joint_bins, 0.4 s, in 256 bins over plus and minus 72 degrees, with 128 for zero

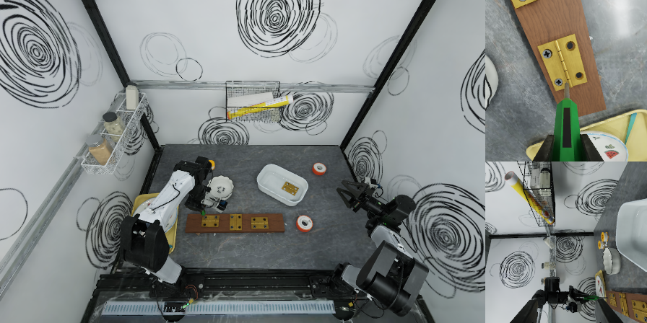R joints -40 70 29 43 -83 92, 298 -327 251, 71 71 0, -1 2 -100, 49. L joints -17 91 79 -80 0 91, 257 227 150, -2 0 -100, -95 30 2, 21. Camera -122 74 900, 64 -2 -77, 0 -100 2

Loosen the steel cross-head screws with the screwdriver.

128 128 128 128 128 128 139 128 126 125 130 128 128 0
